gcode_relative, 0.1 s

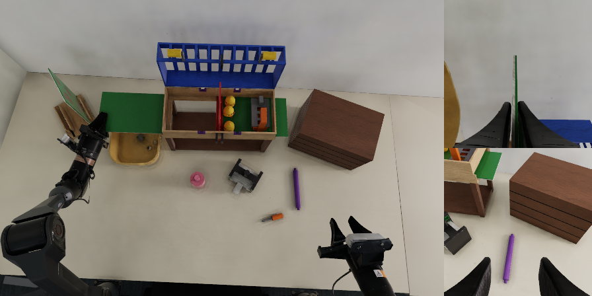R 236 -319 274, 81 13 -57, 16 -99 -1, 39. L 514 340 168, 97 -23 1, -1 0 100, 4. Camera 195 -3 1002, 28 -2 -96, 5 -100 3

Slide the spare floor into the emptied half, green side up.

T1 G91 G1 X0.0 Y0.0 Z0.0 A0.0 B0.0 C0.0 S40.3
T2 G91 G1 X-0.3 Y-1.4 Z0.0 A0.0 B0.0 C0.0 S0.0
